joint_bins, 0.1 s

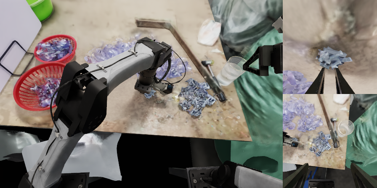R joints -19 78 91 -78 -9 -17, 286 -349 273, 46 1 -89, 1 -100 -1, 91. L joints -42 144 127 -75 -5 68, 362 -31 19, 3 8 -100, -94 34 -1, 24. Camera 58 4 558, 46 -4 -89, -4 -100 3

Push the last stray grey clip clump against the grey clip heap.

128 128 128 128 128 128 255 122 136 142 124 128 120 64
